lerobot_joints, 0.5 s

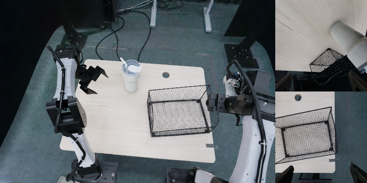R joints -14 78 98 -85 -7 -11, 275 -275 306, 45 2 -89, 0 -100 -2, 92. L joints 16 118 115 -91 33 -36, 390 244 188, 10 -53 -84, 77 -49 40, 92. Camera -34 32 910, 48 3 -87, 8 -100 1
{"right_j1.pos": -13.5, "right_j2.pos": 77.6, "right_j3.pos": 98.1, "right_j4.pos": -84.6, "right_j5.pos": -6.8, "right_j6.pos": -11.5, "right_grip.pos": 100, "left_j1.pos": 15.5, "left_j2.pos": 118.4, "left_j3.pos": 115.3, "left_j4.pos": -90.6, "left_j5.pos": 33.2, "left_j6.pos": -36.0, "left_grip.pos": 100}

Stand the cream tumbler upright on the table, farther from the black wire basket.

{"right_j1.pos": -13.5, "right_j2.pos": 77.6, "right_j3.pos": 98.1, "right_j4.pos": -84.6, "right_j5.pos": -6.8, "right_j6.pos": -11.5, "right_grip.pos": 100, "left_j1.pos": 16.6, "left_j2.pos": 130.6, "left_j3.pos": 121.7, "left_j4.pos": -90.0, "left_j5.pos": 48.9, "left_j6.pos": -54.1, "left_grip.pos": 100}
